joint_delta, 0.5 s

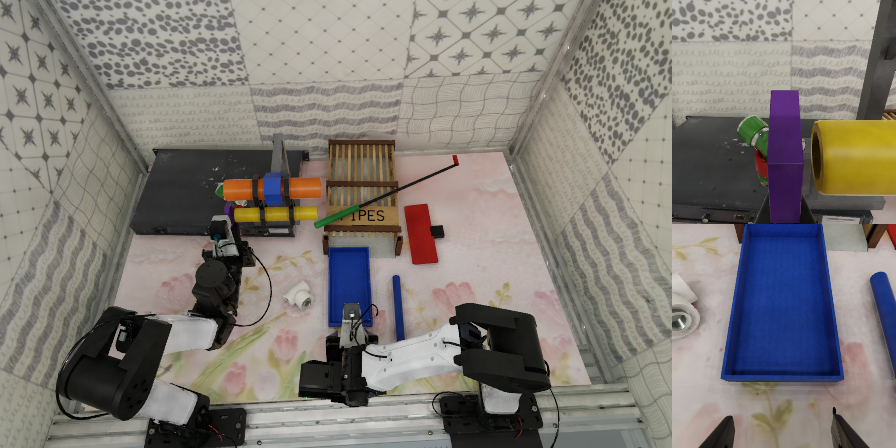R joints 84 100 53 -38 51 83, 161 -27 56, 76 -3 -65, -3 -100 0, 61. L joints -21 85 19 68 -21 2, 382 225 182, 100 0 1, 0 -100 -1, 10. Camera -138 5 928, 57 -1 -82, -5 -100 -2

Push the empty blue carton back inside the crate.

R500500500500500500501 L463507513483468502490
